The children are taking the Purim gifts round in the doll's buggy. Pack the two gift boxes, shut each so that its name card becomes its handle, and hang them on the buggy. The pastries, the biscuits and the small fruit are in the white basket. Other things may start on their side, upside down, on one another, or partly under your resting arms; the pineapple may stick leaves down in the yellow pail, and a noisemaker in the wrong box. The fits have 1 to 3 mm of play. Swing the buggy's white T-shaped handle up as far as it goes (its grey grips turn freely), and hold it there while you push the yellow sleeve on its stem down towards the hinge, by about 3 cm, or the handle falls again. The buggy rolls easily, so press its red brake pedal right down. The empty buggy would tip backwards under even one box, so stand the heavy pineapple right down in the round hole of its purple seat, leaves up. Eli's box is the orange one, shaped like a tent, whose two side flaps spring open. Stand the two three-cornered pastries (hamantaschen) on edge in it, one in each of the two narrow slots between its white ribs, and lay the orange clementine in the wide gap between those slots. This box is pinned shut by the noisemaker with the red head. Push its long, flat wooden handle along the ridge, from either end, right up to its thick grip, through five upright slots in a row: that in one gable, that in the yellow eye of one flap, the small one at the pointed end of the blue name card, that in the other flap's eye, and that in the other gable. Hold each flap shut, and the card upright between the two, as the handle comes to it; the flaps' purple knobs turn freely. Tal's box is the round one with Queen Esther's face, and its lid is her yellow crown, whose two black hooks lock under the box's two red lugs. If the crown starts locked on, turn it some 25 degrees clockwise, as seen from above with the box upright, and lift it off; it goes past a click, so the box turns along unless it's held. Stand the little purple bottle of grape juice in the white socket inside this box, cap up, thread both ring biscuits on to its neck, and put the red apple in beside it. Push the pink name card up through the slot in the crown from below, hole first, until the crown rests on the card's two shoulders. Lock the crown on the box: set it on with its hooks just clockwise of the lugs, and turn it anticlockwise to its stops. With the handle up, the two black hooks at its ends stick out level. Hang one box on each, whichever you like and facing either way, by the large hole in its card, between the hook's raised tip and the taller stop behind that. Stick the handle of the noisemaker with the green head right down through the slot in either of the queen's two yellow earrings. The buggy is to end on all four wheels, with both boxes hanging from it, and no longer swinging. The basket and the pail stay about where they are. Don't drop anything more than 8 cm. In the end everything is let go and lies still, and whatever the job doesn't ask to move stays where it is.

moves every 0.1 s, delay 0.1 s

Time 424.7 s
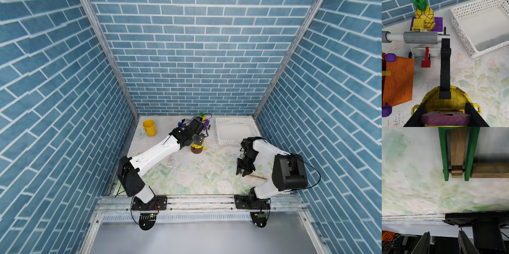C550 R581707319476587458594511467037 L515662362530573561592496460048

L500497500
R501500501501492499500 L500497500501500499504
R503500501501484499500 L500497501
R505500502502478499500 L500497501
R507500503503473498500 L500497500501500499490
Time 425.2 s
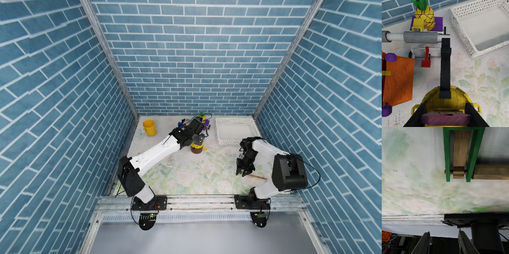C550 R581707319478588457596511472037 L515662362529573561592497460048

R509499504503471498500 L500497500
R510498503503470498500 L500497500501500499504
R510498503502470498500 L500497500
R510497502502470497500 L500498500
R511497503501470497500 L500498500500500500490
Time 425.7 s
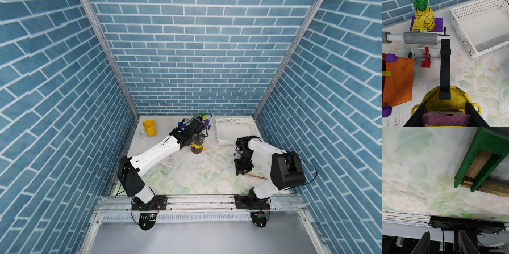C550 R582708320492590457599511504037 L515662362530573562592496460048

R511497503501470497500
R512498504501469497500 L499499499500500500504
R511498504501469497500
R511498505501469497500
R511499507501469497500 L499499500500500500490
